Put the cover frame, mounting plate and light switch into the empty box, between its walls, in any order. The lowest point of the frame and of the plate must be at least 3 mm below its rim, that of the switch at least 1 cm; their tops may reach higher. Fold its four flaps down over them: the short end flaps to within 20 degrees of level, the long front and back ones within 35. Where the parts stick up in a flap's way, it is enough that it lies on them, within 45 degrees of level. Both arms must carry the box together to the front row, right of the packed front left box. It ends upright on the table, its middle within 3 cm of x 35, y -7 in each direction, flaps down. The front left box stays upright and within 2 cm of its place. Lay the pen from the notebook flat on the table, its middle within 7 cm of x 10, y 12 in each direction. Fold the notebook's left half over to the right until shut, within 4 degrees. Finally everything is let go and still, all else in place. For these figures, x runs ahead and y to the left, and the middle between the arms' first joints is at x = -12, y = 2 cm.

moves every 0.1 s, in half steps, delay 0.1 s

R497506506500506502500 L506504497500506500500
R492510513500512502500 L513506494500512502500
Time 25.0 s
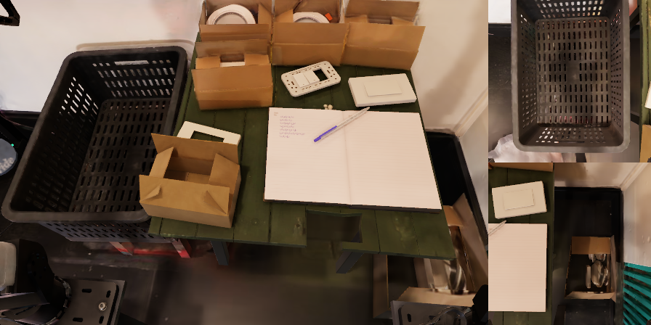C559 R593565332503589546600501492094 L415566347502588547600502491095

R484524528497524506500 L530514486498526504494
R478532546499536508500 L545518478498536504494
R478540558499550508500 L558520471498548504488
R480544564499558508500 L563518468498554504488
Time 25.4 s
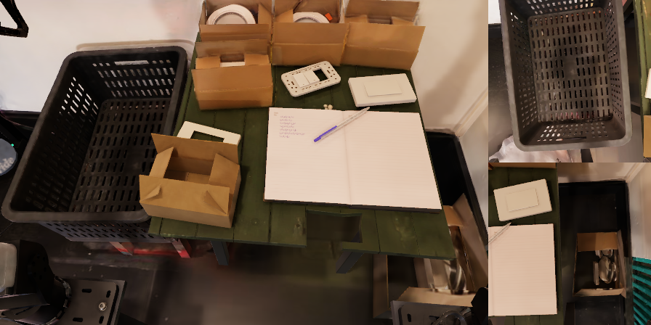C559 R588571336504591542598504482094 L420570345506590543597504478085

R481542566501564508500 L565520468498556504488
R483540566501566508500 L567522466498558504489
R484542564501568508500 L567524464496558501488
R484540564501568508500 L567522464496558501489
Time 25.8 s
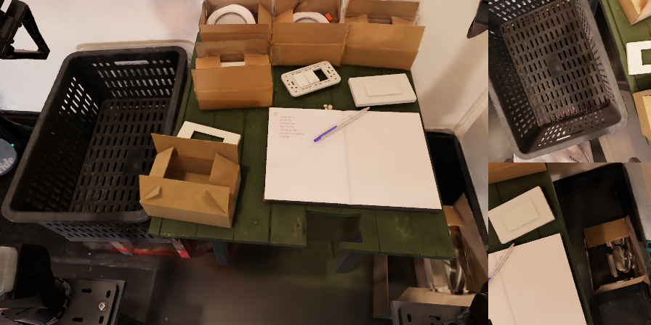C559 R582580345510593535590506457094 L429574341515591538587506452067

R481534566505568509500 L567522464496558501488
R481528568507568507500 L567524462496558501489
R479526568507566507500 L566524460496556501488
R479530566505566507500 L564524460496556501490
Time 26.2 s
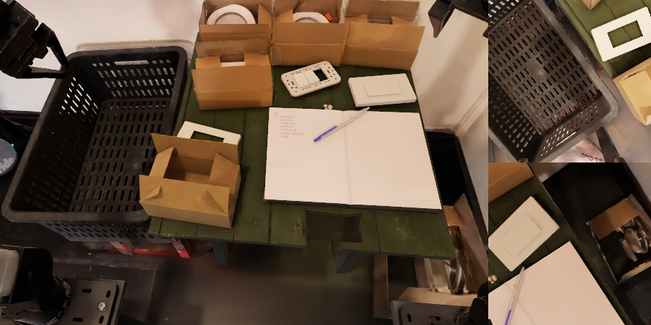C559 R577588354515595528573508433094 L439578337522593530570507429050

R478532564503566506500 L563522462496556501488
R478534560501566506500 L563522462496556501491
R477536553499564506500 L563524464494556501488
R478540548497564506500 L563528464492556501490
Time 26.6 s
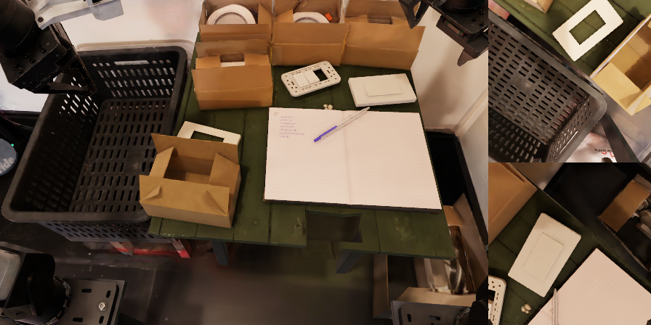C559 R572595365518596523551511414094 L448582332526594522546508412034

R476540543495562505500 L563530466492556503488
R476542543493562505500 L563530464490556503491
R479538536493556505500 L561530462492556503488
R483534524492550503500 L557528463490552503490
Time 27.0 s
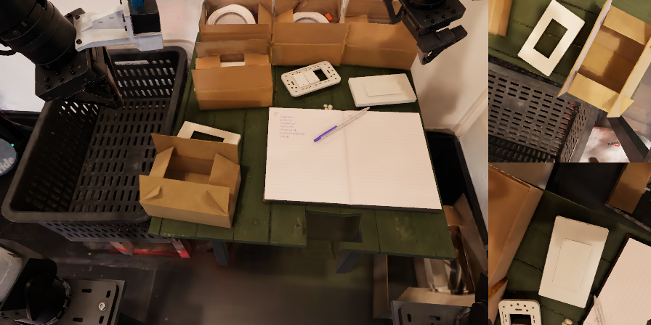C559 R567602376518597517524512404094 L458586329527596511519506402018

R491522505492536501500 L540522469492538501495
R495512493492524499500 L536518474492534499493
R498506486492514499500 L532514474492530499495
R499502490494510497500 L532516474490530499500
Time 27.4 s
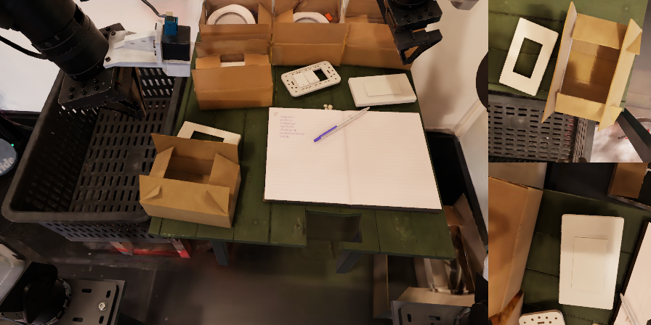C559 R566604378519597513510512401094 L464589326527596505501505400005

R499506492494506497500 L530514474490526499500
R499508492492504497500 L519508478492518499500
R499508492492504497500 L517506478492516499495
R499508492494502497500 L517506480492516499495
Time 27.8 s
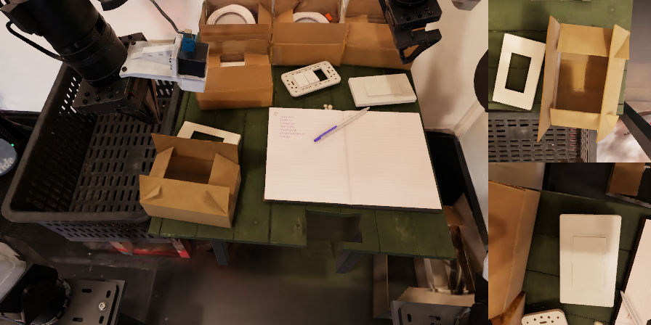C559 R566604378519597513508512401094 L467591325526596502490504401000

R499508490494502497500 L519506478492516499500
R499506490494502497500 L519506478492516499500
R499506490494500497500 L516502482492514499500
R499506490494500497500 L512502483492510499504
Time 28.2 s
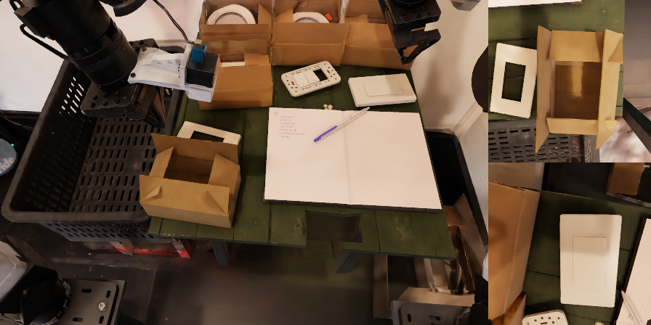C559 R566604378519597513507512401094 L469592323525597499483503401000

R499506490494500497500 L510500485492508497500
R499506490494500497500 L508496485492506497500
R499506490494500497500 L506494487494504497500
R499506490494500497500 L506494487492504497500
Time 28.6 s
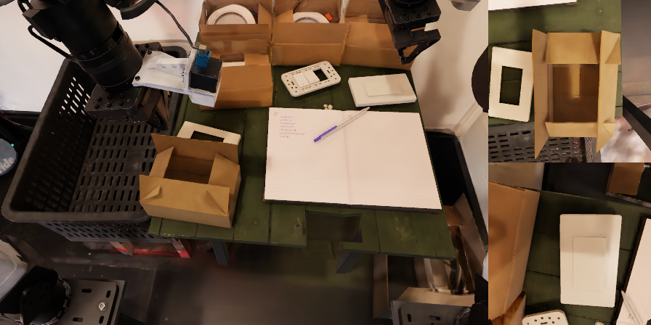C559 R566604378519597513507512401094 L470593323524597498482503402000

R499506490494500497500 L506494487492504497500
R499506492494500497500 L506494487492504497500
R501504494 L506492487495502495500
R502504498 L506492487495502495500
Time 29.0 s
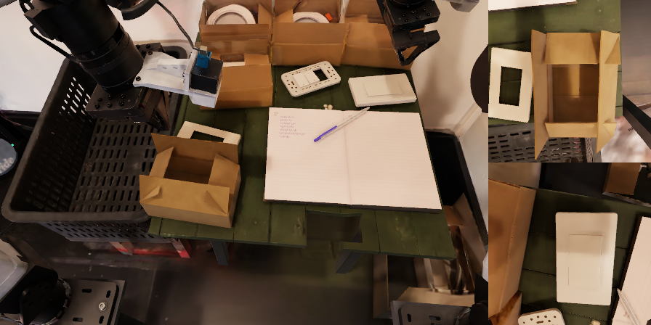C559 R565605377519598511508509401094 L470593323525597497481502402000

R504502501 L504494486494502497500
R504498502 L504494488494502497500
R503498504 L504494488494502497500
R503498504 L504494488
R503498504 L502494488
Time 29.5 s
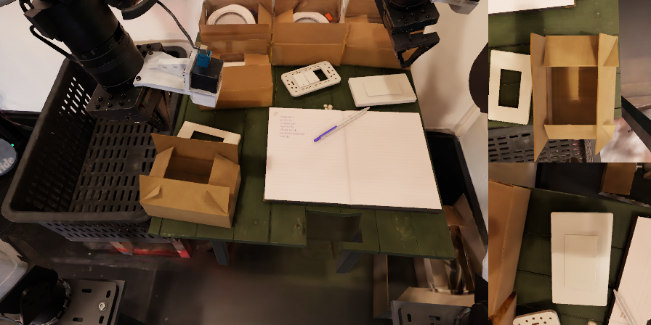C559 R565605376519598510508508401094 L470593323525597497481502402000

R503498504 L502494488
R503498504 L502494488
R503498504 L502494488
R503498504 L502494488
R503498504 L501494490
R503498504 L501496492
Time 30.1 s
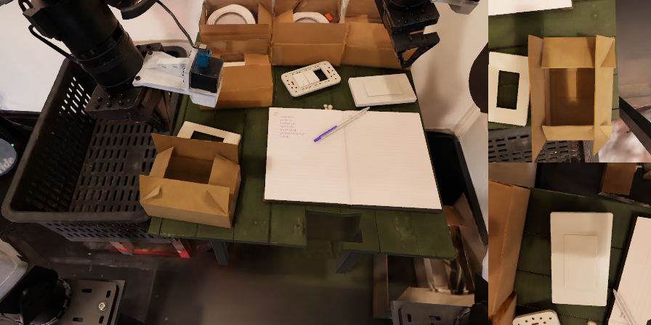C559 R565605376519598510508508401094 L470593322526596496480501402000

R503498504 L501498496
R503498504
R503498504
R504498502
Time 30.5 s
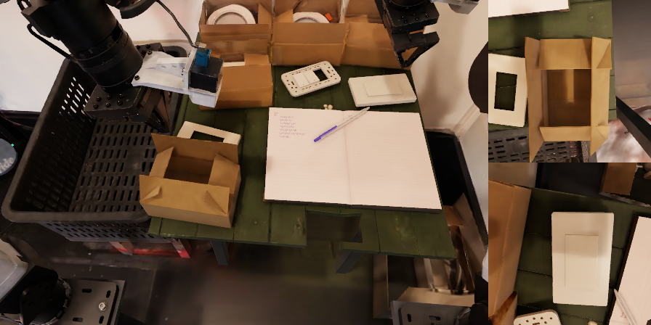C559 R565605377519598510508508401094 L470592322526596495480500402000

R504498502
R510512501498502498500 L508528503503500510500
R518528500496502498500 L513558508503500521500
R518532500 L513564512505498523500
R528552502492500497500 L508578519507494527500
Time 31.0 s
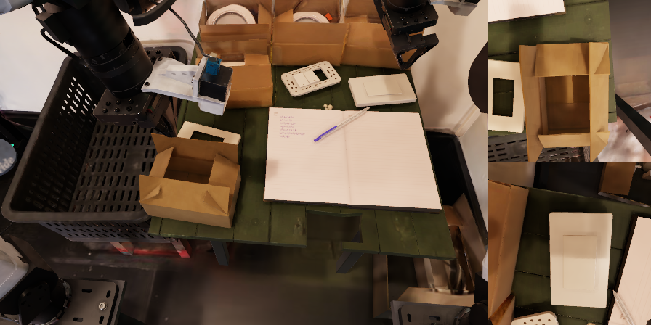C559 R565608376520598507508505400094 L473597321521598493476498403000

R535562507492500497500 L505578525511492526500
R545574508492500499500 L509582525511492528500
R543580508492500499500 L501592522511492528514
R533580508494498499500 L495596522513490528508
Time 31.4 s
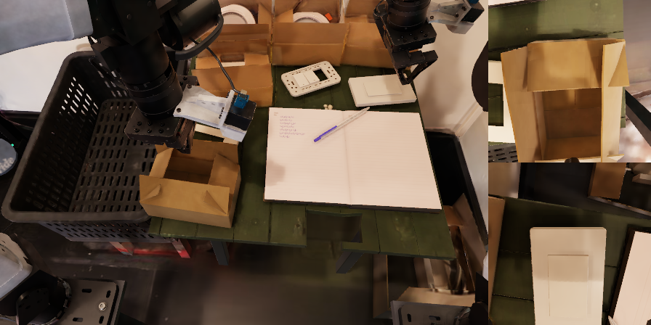C559 R570618374521598500506499400094 L476608322509599494477497403003

R521562513 L490584517513490524500
R512558514 L490570517512492516505
R510558513 L492560515511494509508
R511550509 L489542509509494505520
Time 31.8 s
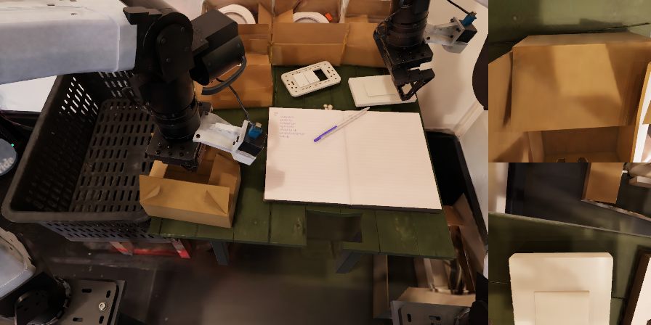C559 R572628375521598499507497400094 L475619322501600497478497402014

R511540511 L490528503507494505516
R509524511 L489510491507496505529
R509514509 L486498480505496505521
R509510505 L482492469505496505533
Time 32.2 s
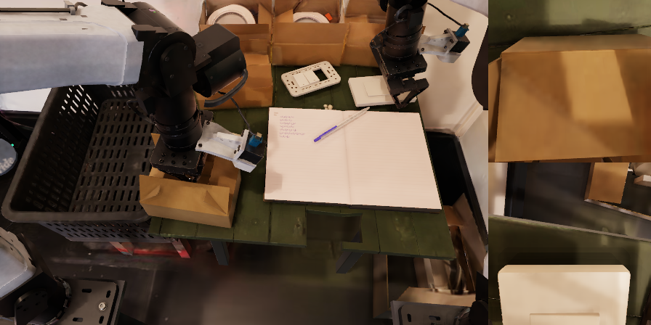C559 R572632375521598500507499400094 L476622321501600498478498402049

R510508503 L478486465505494505522
R510508501 L474490466505494507524
R510508501 L474494470503494506513
R510508501 L474500483503494508507
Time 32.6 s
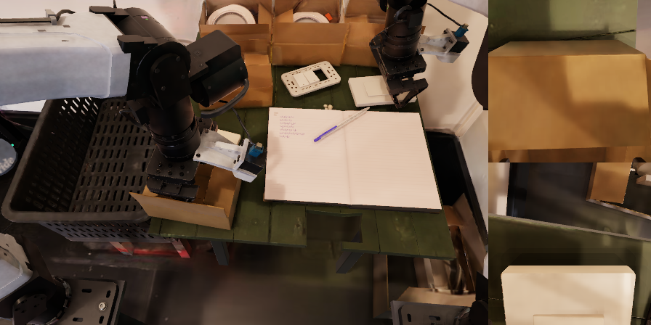C559 R572632376521598501507499400094 L475619316502600499478500403083

R508508499 L477502491503494506500
R506508499 L482504512503494506494
R506508499 L484506528503494506494
R506506499 L486506526503450506488
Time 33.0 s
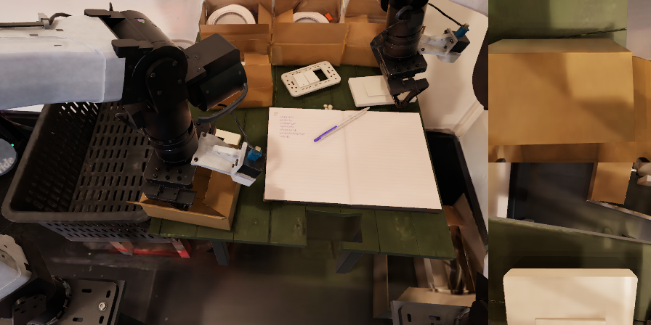C559 R572632376521598501507499400094 L475619316502600499479499402078

R506506499 L489504521501406506488
R506506499 L490504513501370506488
R506506499 L491502511503350506488
R506508499 L491502511501340506488
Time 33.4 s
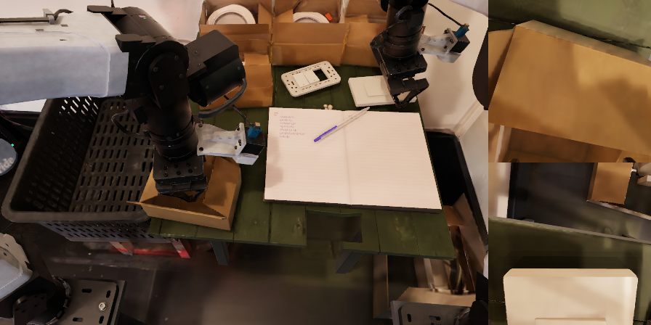C559 R572632376521598501507499400094 L475620317501600499525498403060

R506506499 L489502511501334506488
R506506499 L489502511501332506488
R504506499 L489502509501330506488
R504506499 L489514511503376506488
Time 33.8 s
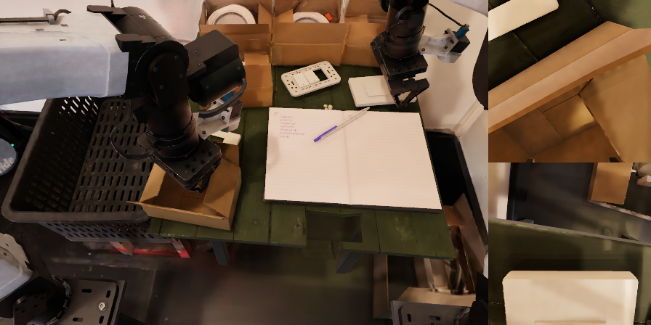C559 R573632376521598501508499400094 L475619317500600498585499448042

R504506499 L491526511503420506488
R504504499 L491532511503456506494
R504504497 L487534508503476506500
R504504499 L485518506503484506511
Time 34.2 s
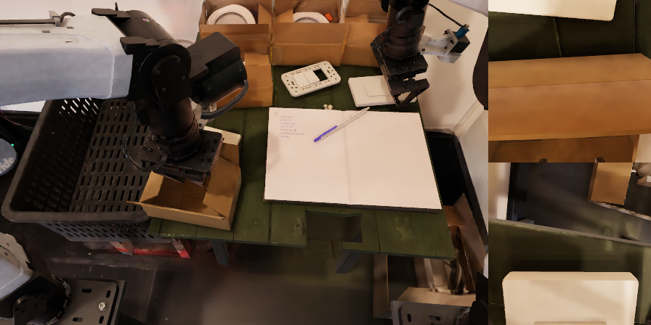C559 R573632376521598501508499400094 L476622317500600498597499476031

R502504498 L485500506503490504511
L487488506503492504527
L487480508503494504522
L487474508503494504533
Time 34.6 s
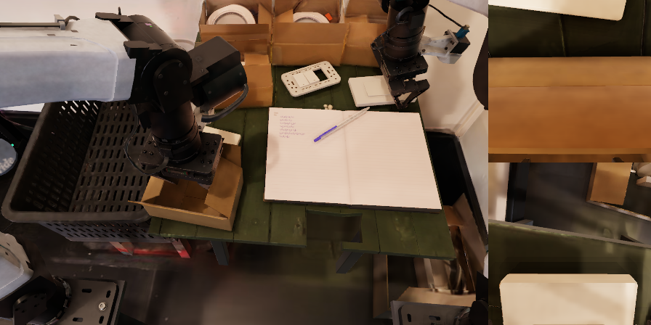C559 R573633376521598500508499400094 L476621317500600498597500477062

L487474508503494504522
L469484508503494506522
L450490510503494506511
L436498514505494507506
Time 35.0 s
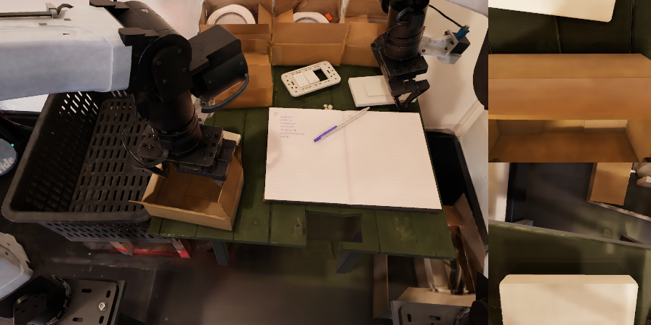C559 R573633376521598500508499400094 L476618318501600498598498479093

L426506511505496507500
L437512506503500508500
L451510506503502508500
L481508504503502506500
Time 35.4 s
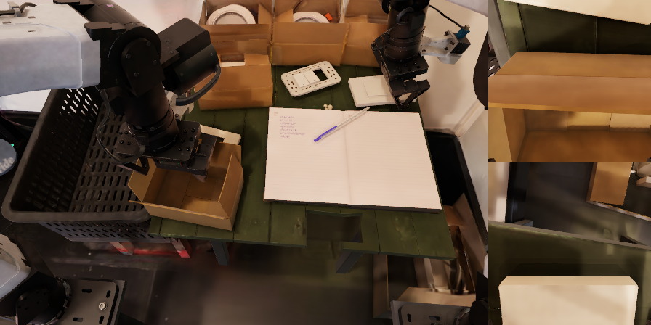C559 R573633376521598500508499400094 L468618319501600497598498481094

L500506498505500507500
L529506492505500507500
L556506489505498507500
L571504493505496507500
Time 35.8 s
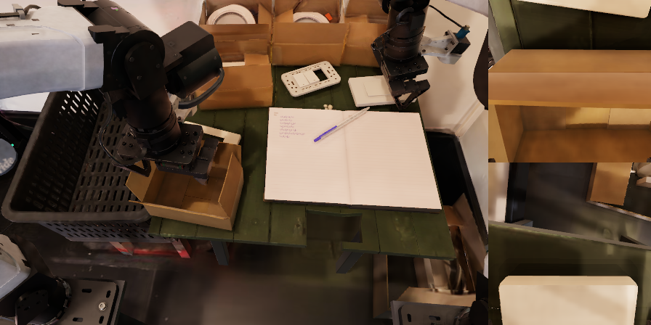C559 R573633376521598500508499400094 L473619317501600497597499477094

L573502497505492505500
L550502502505490505500
L528504504505488505500
L505498505505488507500
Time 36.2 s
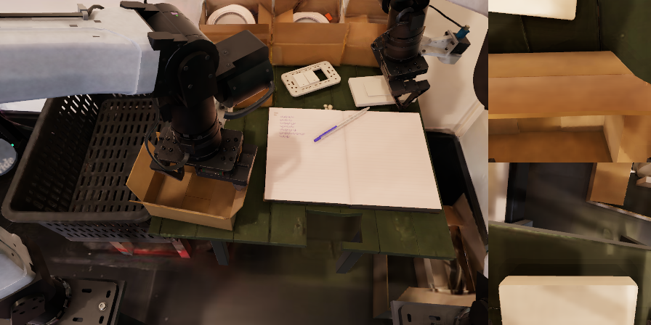C559 R573633376521598500508499400094 L484619315501600497597499476094

L497492508505490507500
L485464510507494505494
L472442511511494506494
L464434511511496506493
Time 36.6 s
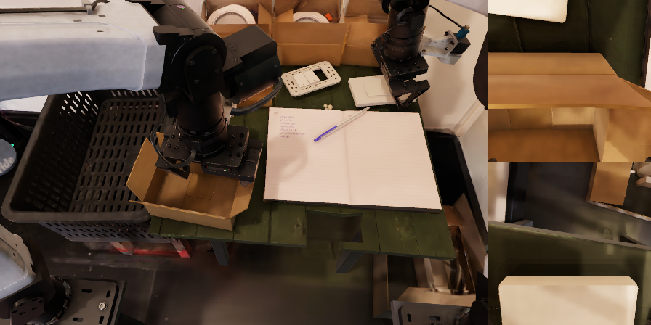C559 R573633376521598500508499400094 L485615316501600498598498479088

L456426512518496504488
L450432514522496505488
L448442515523496507488
L452454516521496507490
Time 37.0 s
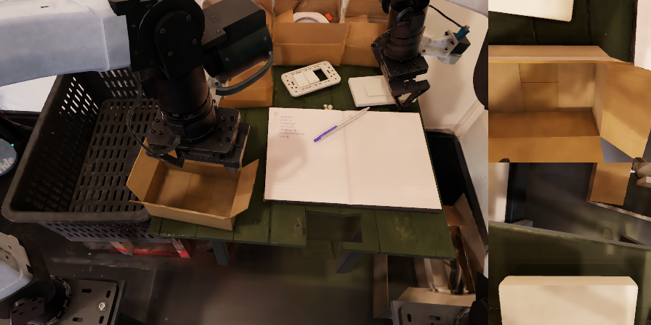C559 R573633376521598500508499400094 L482605315504600503598497479073

L459462519521496507493
L465472520517496506500
L469474518520496505490
L472476516522496503494
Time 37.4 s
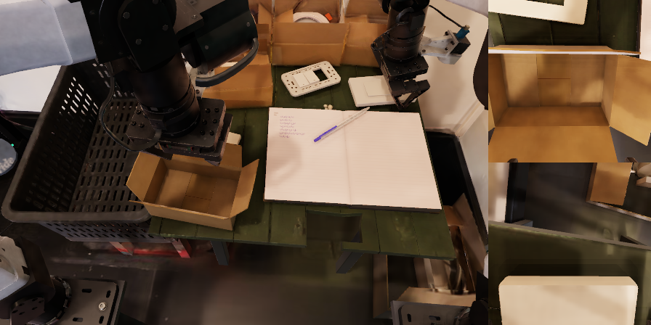C559 R573633376521598500508499400094 L479601316503600508598498479062

L470476514524496503494
L470478512524496503500
L468484510524496505500
L470492510521494507500
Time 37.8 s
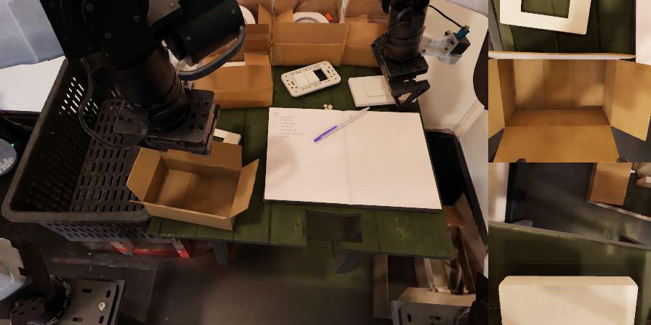C559 R573633376521598500508499400094 L477596316506599516598498478057

L476498511517494506500
L480502514513494506500
L482504514511494506500
L484504514511494506500
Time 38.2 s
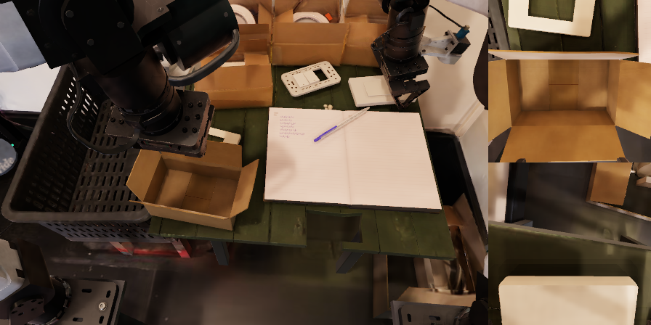C559 R573633376521598500508499400094 L476596316505598519598499478057

L484502514509494505500
L484502514510494503500
L486502514510494503500
L486502512510494503500
L486502512510494503500
L486502512510494503500
L486502512510494503500
L486502512510494503500
L486502512510494503500
L486502512510494503500
L488500513510496503500
L493500509508496503500
